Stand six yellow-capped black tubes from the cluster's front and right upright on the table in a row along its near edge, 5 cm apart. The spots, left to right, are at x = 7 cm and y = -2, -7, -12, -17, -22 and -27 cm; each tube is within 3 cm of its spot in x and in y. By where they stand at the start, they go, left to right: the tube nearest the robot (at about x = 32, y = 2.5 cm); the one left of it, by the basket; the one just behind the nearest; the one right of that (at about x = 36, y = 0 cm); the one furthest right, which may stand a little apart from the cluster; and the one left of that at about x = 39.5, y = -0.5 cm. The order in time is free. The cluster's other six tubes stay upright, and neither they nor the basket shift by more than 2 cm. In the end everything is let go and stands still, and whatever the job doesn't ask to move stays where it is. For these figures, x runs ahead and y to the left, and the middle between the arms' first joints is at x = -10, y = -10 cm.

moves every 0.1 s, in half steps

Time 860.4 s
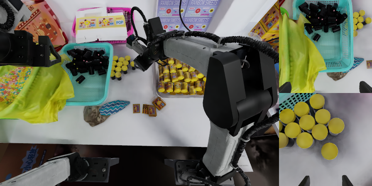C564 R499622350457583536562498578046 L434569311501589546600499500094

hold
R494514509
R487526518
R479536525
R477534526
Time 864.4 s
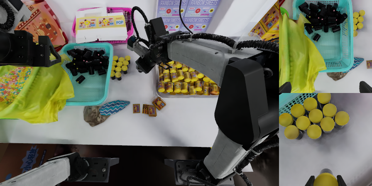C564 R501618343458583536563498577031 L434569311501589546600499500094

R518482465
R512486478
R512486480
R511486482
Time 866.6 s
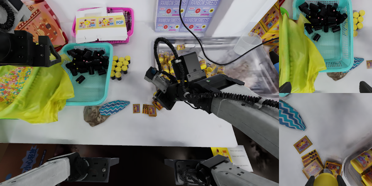C564 R518615301457583536562499578031 L434569311501589546600499500094

R563504373
R570512368
R561538387494498497500
R547560405491496496500
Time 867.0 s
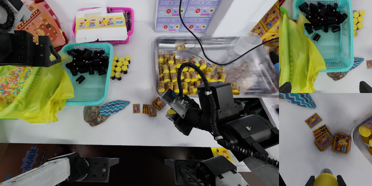C564 R529616282456580541564495577031 L434569311501589546600499500094

R525576437489494496500
R513574464490496498500
R500554488496496499500
R497536506
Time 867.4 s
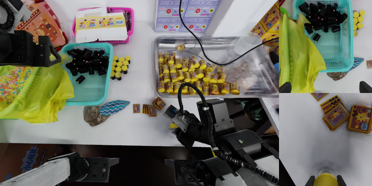C564 R532629274458584534563500578031 L434569311501589546600499500094

R493520517508498501500
R493516519508498503500
R493510519508498503500
R493508517508498501500
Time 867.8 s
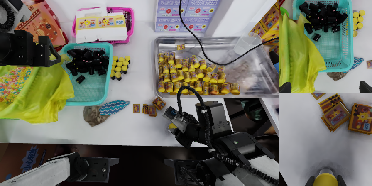C564 R532631274457583535562499578031 L434569311501589546600499500094

R495504515
R496502513
R496500511
R496502509
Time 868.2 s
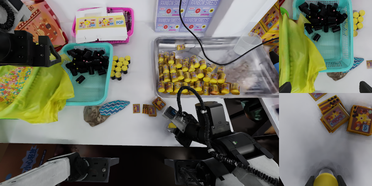C564 R532631275457582537562498578031 L434569311501589546600499500094

R496502509
R498502510
R499502508
R499500506
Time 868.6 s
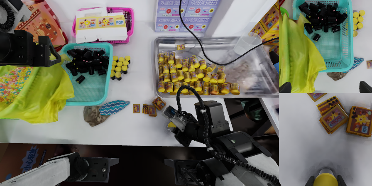C564 R532632276456582537562498578031 L434569311501589546600499500094

hold
hold
hold
hold
hold
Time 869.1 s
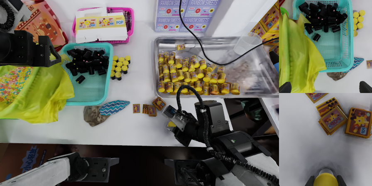C564 R532632277456582538562497578031 L434569311501589546600499500094

R500502498498500500521
R500500498498500500521
R500500500498500500513
hold
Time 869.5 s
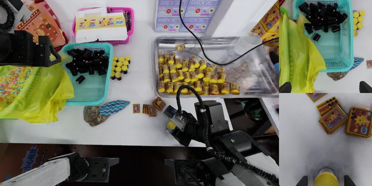C564 R532632276456582537562498578051 L434569311501589546600499500094

hold
hold
R504470499
R507442497
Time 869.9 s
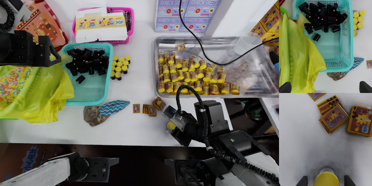C564 R532632276457582536562498578051 L434569311501589546600499500094

R482410523500502500500
R457390549
R425416578498508502488
R414458596492518499488
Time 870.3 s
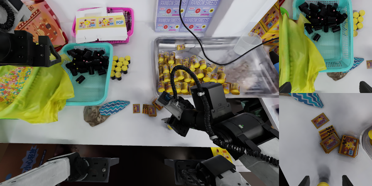C564 R523617284455582535559498581043 L434569311501589546600499500094

R406490615494526499494
R401488635504532501500
R394478650513534504500
R387476655517532507500
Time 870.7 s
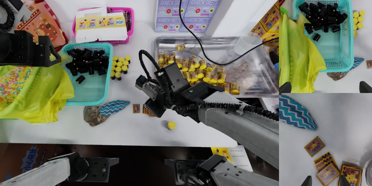C564 R507620300460586532565501576040 L434569311501589546600499500094

R388484653515530507500
R389490647513528504500
R392498639511522504500
R395506632509518504500
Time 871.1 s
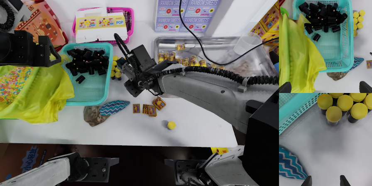C564 R488622321462585538571500571040 L434569311501589546600499500094

R418514607508514503500
R437520582506512501500
R458516555506510501500
R468510543506508501500
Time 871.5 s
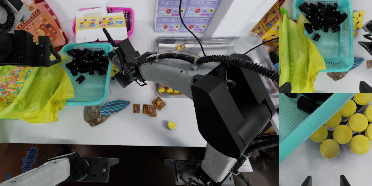C564 R479626332463584539572500569040 L434569311501589546600499500094

R478502531506508501500
R486496524506508501500
R491492519506508501500
R491492517506506501500
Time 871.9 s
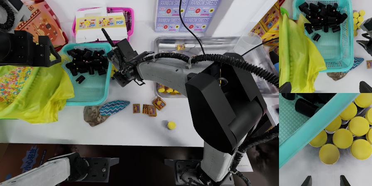C564 R478627334463584539573500569040 L434569311501589546600499500094

R491492517506506501500
R491492517506506501500
R491494515506506501500
R494498511
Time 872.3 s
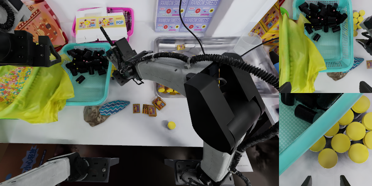C564 R477626335464583542574498567040 L434569311501589546600499500094

R499502506
hold
hold
hold
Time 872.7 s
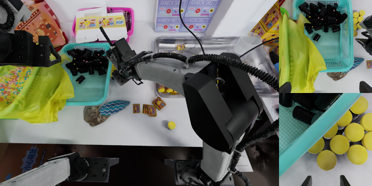C564 R477626336464583543575498566040 L434569311501589546600499500094

hold
R497508506
R492514513
R489518516
R489518518
R489512514
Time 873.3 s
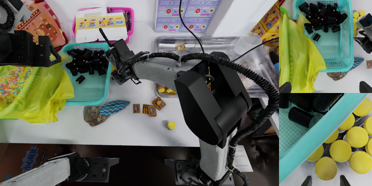C564 R475629338464583543575498566040 L434569311501589546600499500094

R491508515
R492506511
R495506507
R495506505
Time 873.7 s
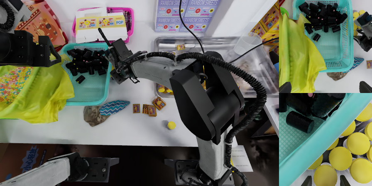C564 R474630340464583543575498566040 L434569311501589546600499500094

R497504506
R497504506
R497504504
R498504502
